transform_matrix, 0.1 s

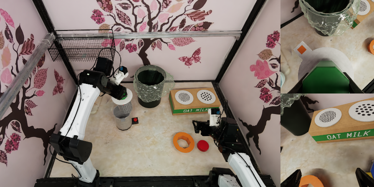R 281 -282 158, 82 22 -52, 11 -96 -25, 91. L 374 157 321, 42 -38 -83, -62 -79 5, 56. Camera -132 62 905, 65 0 -76, -2 -100 -1
right matrix: 0.556 0.106 0.824 0.281 -0.150 -0.963 0.224 -0.282 0.817 -0.248 -0.520 0.158; gripper: 0.091
left matrix: 0.668 -0.617 0.416 0.374 -0.491 -0.785 -0.376 0.157 0.559 0.047 -0.828 0.321; gripper: 0.056

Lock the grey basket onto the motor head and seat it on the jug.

right matrix: 0.616 -0.135 0.776 0.279 -0.245 -0.969 0.026 -0.323 0.748 -0.206 -0.631 0.149
left matrix: 0.691 -0.603 0.398 0.375 -0.509 -0.797 -0.325 0.166 0.513 0.022 -0.858 0.310; gripper: 0.015
